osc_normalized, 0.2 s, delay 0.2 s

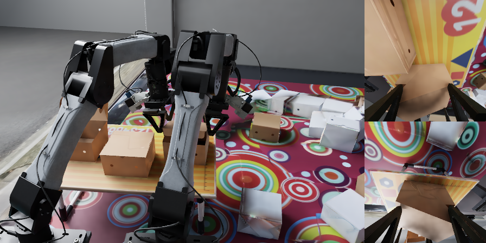R 371 -230 101, -13 15 -98, -98 -15 11, 88. L 386 -92 96, -11 -14 -98, 97 -22 -8, 87. Camera -430 -195 579, 86 5 -50, 6 -100 0

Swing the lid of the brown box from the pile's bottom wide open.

[0.007, -0.003, 0.013, 0.005, -0.027, -0.001, -0.91, 0.005, 0.008, 0.013, -0.009, -0.029, 0.002, -0.91]
